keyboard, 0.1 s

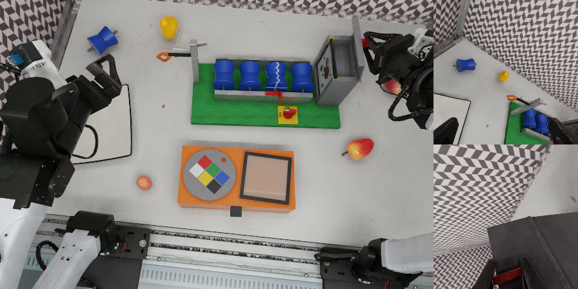R 354 590 460, -36 36 86, 24 93 -29, 28. L -228 506 324, 6 34 94, 84 -52 14, 92. Camera 799, 1 94 33, 100 -1 0

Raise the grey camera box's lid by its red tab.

R> d5 f2 j4 x28
